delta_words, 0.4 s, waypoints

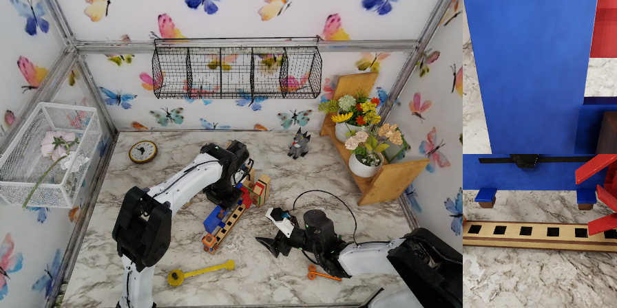R 105 794 373, -78 42 46, 51 1 86, 80. L -22 755 432, 4 100 3, 81 -2 -59, 20. Camera 867, 0 76 65, 100 0 0

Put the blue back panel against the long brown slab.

R right 0 open 1 L right 1 down 23 away 1 tipaway 0 close 16
